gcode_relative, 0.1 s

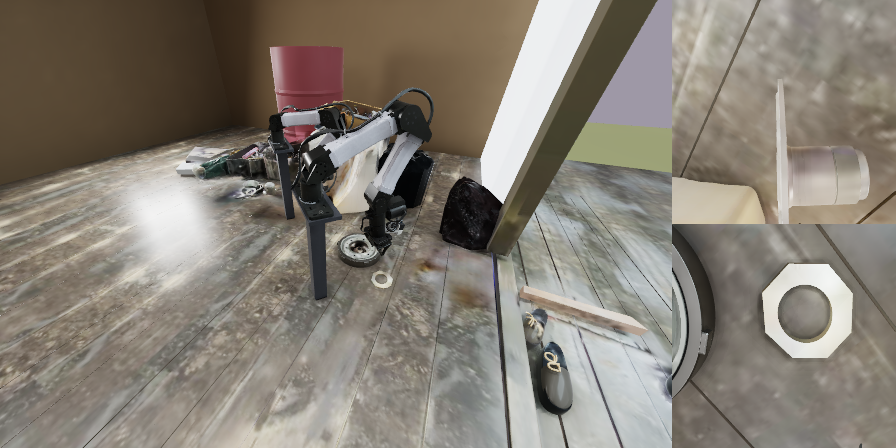R 252 -313 184, 17 5 -98, 8 -100 -3, 55. L 191 172 138, 28 -10 -96, -91 28 -29, 4. Camera -146 -899 789, 29 76 -58, 94 -35 0

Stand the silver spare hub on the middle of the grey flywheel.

T1 G91 G1 X-1.8 Y6.4 Z4.6 A0.8 B-0.6 C1.8 S55.3
T2 G91 G1 X1.5 Y-7.3 Z0.0 A-2.7 B0.8 C2.9 S0.0
